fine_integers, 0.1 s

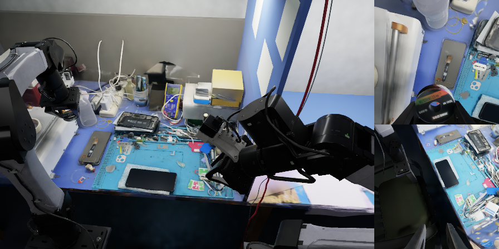R 81 -84 267, 25 65 -72, 93 -38 -1, 28. L 319 380 179, 21 8 -97, 25 -97 -2, 48. Camera -245 -62 709, 72 8 -69, 11 -99 0
8061,-8417,26689,-21352,-14244,-8579,2823,31881,37994,17930,-30478,-3787,-3461,4789

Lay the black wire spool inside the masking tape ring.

8080,-8439,26673,-21359,-14247,-8573,2816,30694,45492,18443,-29560,-6861,-3076,4292
